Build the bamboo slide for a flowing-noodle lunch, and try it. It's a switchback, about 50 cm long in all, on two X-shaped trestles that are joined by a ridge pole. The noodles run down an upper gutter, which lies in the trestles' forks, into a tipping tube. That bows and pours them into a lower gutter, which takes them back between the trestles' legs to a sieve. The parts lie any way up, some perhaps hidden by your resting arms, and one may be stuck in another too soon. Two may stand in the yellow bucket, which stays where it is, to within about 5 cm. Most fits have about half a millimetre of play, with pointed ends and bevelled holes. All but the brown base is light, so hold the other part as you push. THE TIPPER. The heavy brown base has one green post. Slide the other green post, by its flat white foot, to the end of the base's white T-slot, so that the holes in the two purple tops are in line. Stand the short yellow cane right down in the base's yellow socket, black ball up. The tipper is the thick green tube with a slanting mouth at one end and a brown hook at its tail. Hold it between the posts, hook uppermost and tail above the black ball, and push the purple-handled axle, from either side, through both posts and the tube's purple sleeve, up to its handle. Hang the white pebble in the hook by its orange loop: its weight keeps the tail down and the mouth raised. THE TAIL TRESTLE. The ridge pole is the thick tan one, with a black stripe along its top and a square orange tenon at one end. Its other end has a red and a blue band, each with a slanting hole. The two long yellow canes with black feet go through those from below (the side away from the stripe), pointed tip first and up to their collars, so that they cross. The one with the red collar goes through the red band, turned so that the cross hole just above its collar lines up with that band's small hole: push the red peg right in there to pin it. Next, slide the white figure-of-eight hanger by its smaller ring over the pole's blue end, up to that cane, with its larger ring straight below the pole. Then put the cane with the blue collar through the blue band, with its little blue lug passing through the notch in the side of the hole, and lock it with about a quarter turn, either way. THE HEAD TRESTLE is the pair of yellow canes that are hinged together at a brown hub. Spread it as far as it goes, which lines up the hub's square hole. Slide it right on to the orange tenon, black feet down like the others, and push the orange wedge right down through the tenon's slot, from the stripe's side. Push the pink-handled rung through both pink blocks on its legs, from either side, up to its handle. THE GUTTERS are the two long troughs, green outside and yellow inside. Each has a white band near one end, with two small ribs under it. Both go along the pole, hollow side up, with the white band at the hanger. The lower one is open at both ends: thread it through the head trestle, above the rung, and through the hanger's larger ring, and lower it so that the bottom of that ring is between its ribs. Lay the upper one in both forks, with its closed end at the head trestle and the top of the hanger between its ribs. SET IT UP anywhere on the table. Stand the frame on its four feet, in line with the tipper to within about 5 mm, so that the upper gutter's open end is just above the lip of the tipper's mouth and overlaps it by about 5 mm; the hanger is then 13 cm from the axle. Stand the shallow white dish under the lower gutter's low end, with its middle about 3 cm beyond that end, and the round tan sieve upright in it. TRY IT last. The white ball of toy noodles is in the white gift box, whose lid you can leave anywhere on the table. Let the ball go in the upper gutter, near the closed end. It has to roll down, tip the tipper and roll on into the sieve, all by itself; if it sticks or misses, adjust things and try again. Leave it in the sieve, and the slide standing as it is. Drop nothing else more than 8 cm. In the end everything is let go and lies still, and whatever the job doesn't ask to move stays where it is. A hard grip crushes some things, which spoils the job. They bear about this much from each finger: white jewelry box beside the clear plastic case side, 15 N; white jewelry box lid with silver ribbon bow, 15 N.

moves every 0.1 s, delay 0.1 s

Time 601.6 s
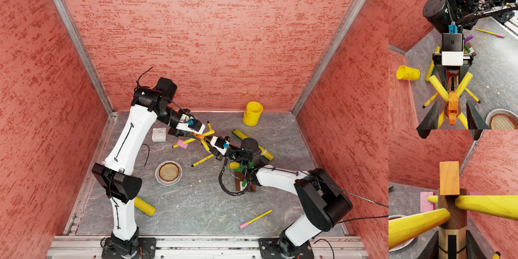C551 R510662371413500549544456579028 L505641362576565498460544420034

L502496498
L500497498
L500496498
L499496498
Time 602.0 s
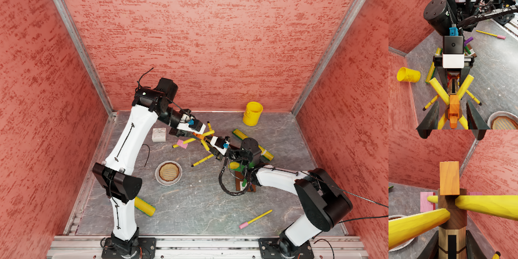C551 R510662371413500549544456579028 L506641362577564497460544420034

L499495498
L499496498
L499498499
hold
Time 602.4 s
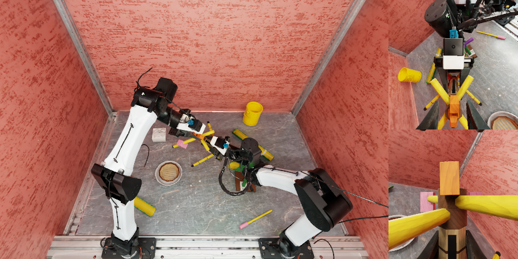C551 R510662371413500549544456579028 L505640361577563498460545420034

hold
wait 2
R510497506496499501490
R520493513492499502490
R530490520488498503490
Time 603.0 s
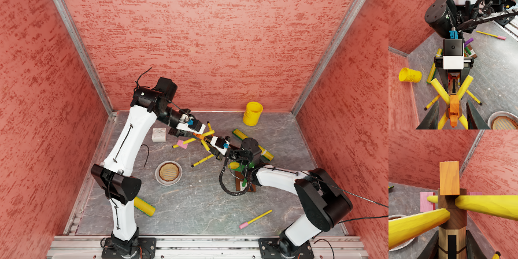C551 R511662371412501548543457579028 L505639361577563498461546420034

R533484523485497505490
R532479521484495507490 L502503497498500502500
R530479518483493507490 L504506494497499503500
R520486510485492505490 L504506493496499503500
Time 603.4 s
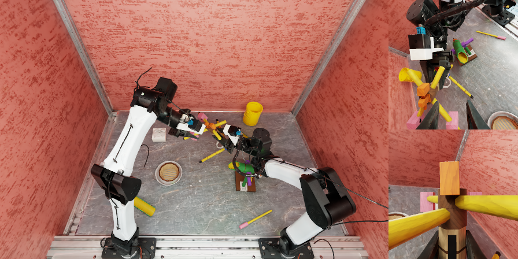C551 R523659381413503550547469583028 L506639361577563498460545420034

R519490510484492505490 L507513486493496506500
R520494511482492504490 L509517481492493509500
R514498508485494503490 L511524474490490512500
R509502505488496502490 L512525474491488514500
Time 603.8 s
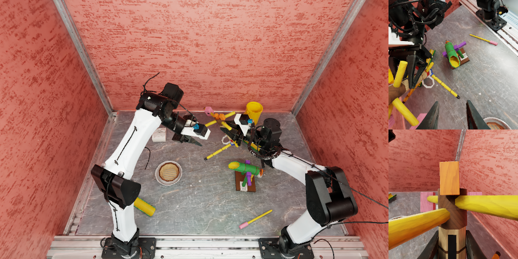C551 R531653386411503546544479587028 L509644354574567492459535416034

R500506499491496501490 L508522483494488512500
R497506498493496501490 L510524489495486512500
R497504500494498501490 L512529492495485512500
R498503501495498501490 L513528493495486512500
